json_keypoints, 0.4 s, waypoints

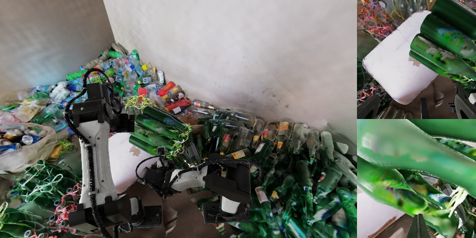R 238 82 97, 90 1 -44, 4 -100 5, 0. L 278 244 324, 48 1 -87, 0 -100 -1, 94. Camera -110 31 827, 64 -4 -77, -5 -100 1
{"right": {"points": [130.8, 80.8, 150.3, 237.9, 92.4, 96.4, 238.7, 72.4, 97.5]}, "left": {"points": [220.3, 242.5, 429.2, 278.3, 187.0, 323.4, 278.5, 301.0, 325.1]}}

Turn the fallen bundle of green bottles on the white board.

{"right": {"points": [139.9, 54.8, 162.4, 246.1, 72.1, 108.4, 247.3, 51.9, 107.9]}}
